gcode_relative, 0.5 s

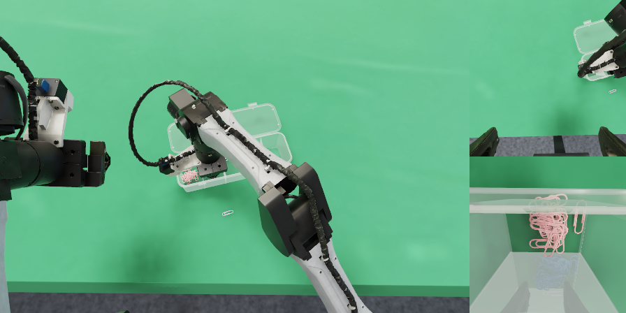R 378 74 31, -1 -1 -100, 96 28 -1, 34. L 272 269 301, 46 -1 -89, -2 -100 0, 93. Camera 49 13 779, 44 0 -90, 1 -100 0

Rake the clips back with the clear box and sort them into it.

T1 G91 G1 X-24.8 Y-10.9 Z67.2 A2.2 B-2.8 C1.0 S32.9
